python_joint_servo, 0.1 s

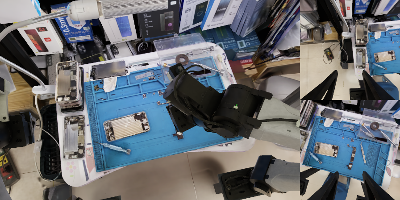R joints 49 71 59 -54 15 31, 213 -62 157, 44 13 -89, 26 -97 -1, 57. L joints 29 63 66 -68 17 31, 233 330 214, 49 -5 -87, -9 -100 1, 60. Camera 8 65 780, 36 -7 -93, -20 -98 0
right.servo_j([0.862, 1.233, 1.025, -0.936, 0.269, 0.546])
right.gripper.move(0.057)
left.servo_j([0.512, 1.094, 1.155, -1.185, 0.301, 0.537])
left.gripper.move(0.060)

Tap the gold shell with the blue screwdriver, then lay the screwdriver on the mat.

right.servo_j([0.841, 1.191, 1.064, -1.017, 0.310, 0.583])
